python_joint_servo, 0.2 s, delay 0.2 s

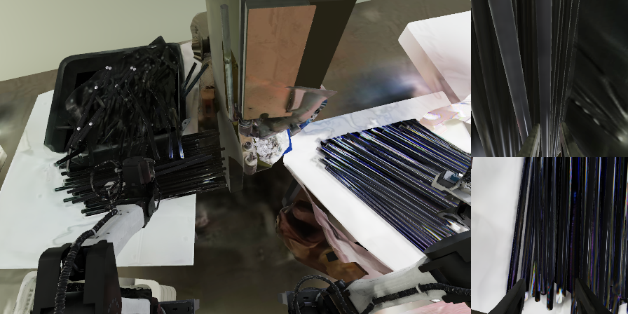R joints -66 116 108 -84 -20 -115, 205 -549 139, 29 18 -94, 73 -68 10, 50. L joints 1 94 40 10 -14 -99, 403 275 49, 70 25 -67, 65 16 74, 21. Camera 54 12 798, 45 -3 -89, -7 -100 0
right.servo_j([-1.154, 2.026, 1.878, -1.474, -0.351, -2.000])
right.gripper.move(0.050)
left.servo_j([0.017, 1.640, 0.703, 0.175, -0.242, -1.727])
left.gripper.move(0.021)

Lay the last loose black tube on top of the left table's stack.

left.servo_j([0.005, 1.368, 0.685, -0.034, -0.252, -1.710])
left.gripper.move(0.039)
